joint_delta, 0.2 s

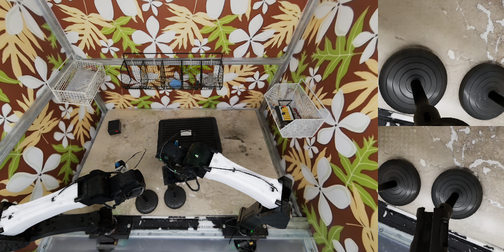R joints 66 88 97 -78 2 50, 139 -9 262, 17 29 -94, 28 -93 -24, 74. L joints -67 55 57 -77 -15 -89, 115 163 187, 33 -13 -93, 37 -90 25, 71. Camera -101 -70 889, 62 2 -79, 1 -100 -2

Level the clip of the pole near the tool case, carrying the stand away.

R520537548446484481501 L500500500500500500501
